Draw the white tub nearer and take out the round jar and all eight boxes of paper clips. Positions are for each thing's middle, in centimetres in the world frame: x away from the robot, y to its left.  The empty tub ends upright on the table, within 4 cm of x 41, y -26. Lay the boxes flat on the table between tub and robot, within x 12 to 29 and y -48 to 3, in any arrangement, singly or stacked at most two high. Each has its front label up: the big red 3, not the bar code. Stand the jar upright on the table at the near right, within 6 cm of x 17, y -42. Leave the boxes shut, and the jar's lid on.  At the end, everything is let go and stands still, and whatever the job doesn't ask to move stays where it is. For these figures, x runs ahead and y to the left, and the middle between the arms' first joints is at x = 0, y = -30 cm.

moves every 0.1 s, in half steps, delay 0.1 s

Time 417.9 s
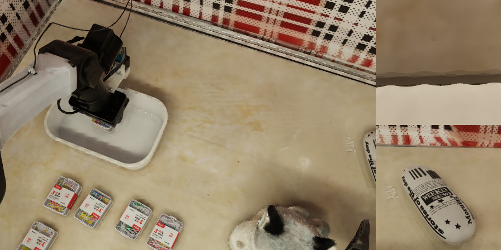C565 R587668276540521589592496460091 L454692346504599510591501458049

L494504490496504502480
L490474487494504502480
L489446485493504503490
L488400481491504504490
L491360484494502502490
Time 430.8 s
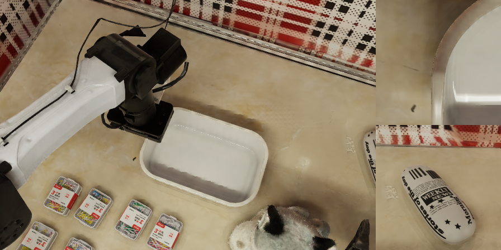C565 R587668276540521589592496460091 L478671327502600503594499465052

L455430436502498506522
L462430444505498502512
L477448464507498501506
L483468479
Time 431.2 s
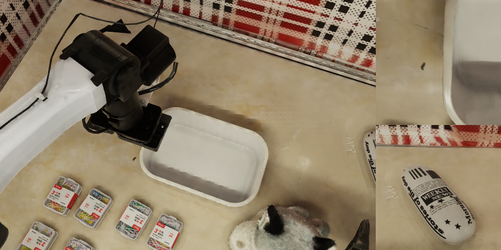C565 R587668276540521589592496460091 L473662319502600503593500464080

L488482486
L489486489
L489484489
L489484489
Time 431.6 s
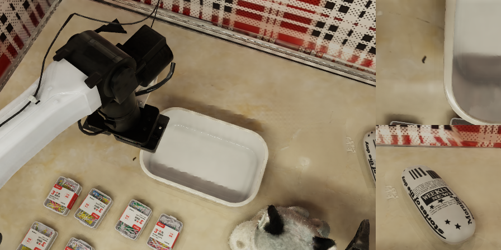C565 R587668276540521589592496460091 L473661319501600503594500465080

L492482490
L493484494
L497488497
hold
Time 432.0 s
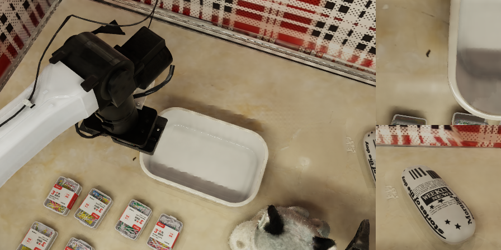C565 R587668276540521589592496460091 L472659318500600505594502466080

hold
L500504500
L503504501
L503504501
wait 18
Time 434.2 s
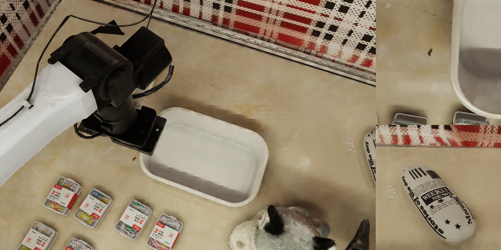C565 R587668276540521589592496460091 L472659318499600505594502466080

done
